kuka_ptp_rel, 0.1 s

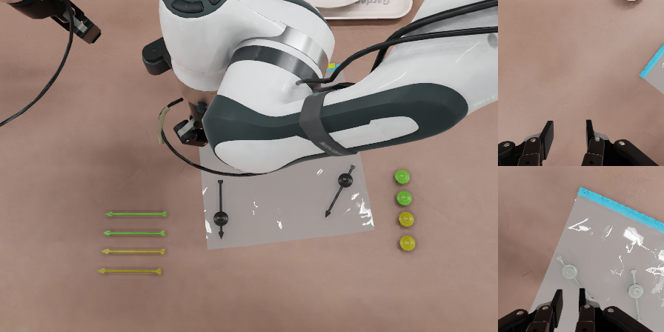R joints 40 42 23 -93 -21 130 39, 347 68 69, 1 -1 -100, 55 -83 2, 23. L joints -22 9 -5 -140 -8 161 22, 497 287 124, 20 -17 -97, -65 -76 0, 40. Camera -1 0 865, 35 3 -94, 3 -100 -2

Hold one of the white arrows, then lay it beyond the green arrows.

R: PTP_REL {A1 0.25, A2 -0.26, A3 -0.46, A4 -0.26, A5 0.32, A6 0.16, A7 2.03}
R: GRIP(23.0)
L: GRIP(39.4)
